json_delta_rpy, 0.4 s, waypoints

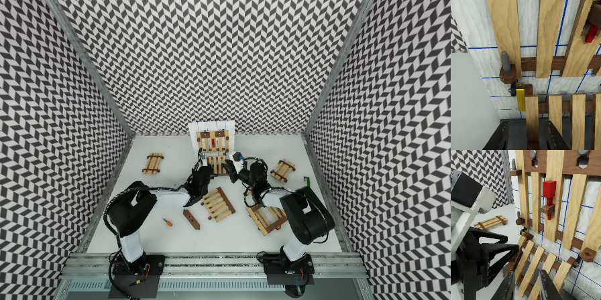R 383 -52 185, 65 75 -9, 76 -65 -3, 21. L 423 55 134, 96 4 -29, 3 -100 -2, 31. Camera -113 -59 887, 63 1 -77, 0 -100 -1

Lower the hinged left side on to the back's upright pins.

{"right": {"position": {"x": 0.1, "y": 0.1, "z": 0.2}}, "left": {"position": {"x": -18.3, "y": 5.0, "z": 13.4}, "rotation": {"roll": -1.1, "pitch": -1.1, "yaw": 1.3}, "grip": 0.35}}
